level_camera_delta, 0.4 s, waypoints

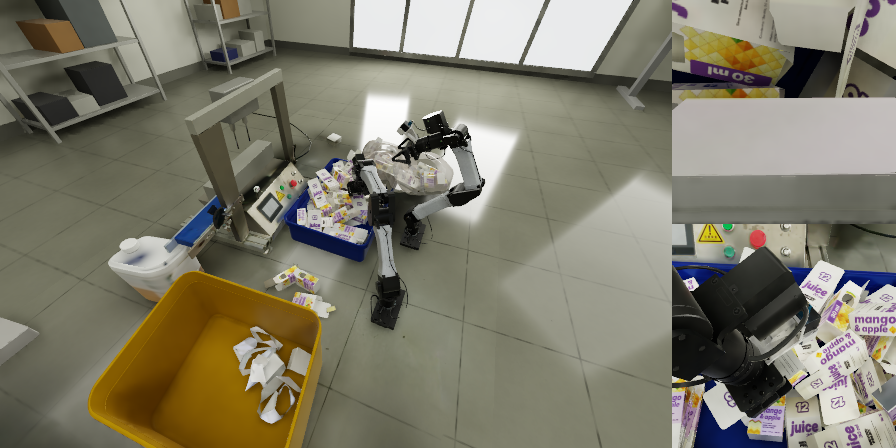R 262 577 1018, -76 53 37, 39 -7 92, 95. L 109 846 1071, -7 93 37, 98 0 18, 67. Camera 1017, 0 70 71, 100 0 0

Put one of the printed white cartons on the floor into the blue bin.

R499499500500500500500 L540524532502509499498
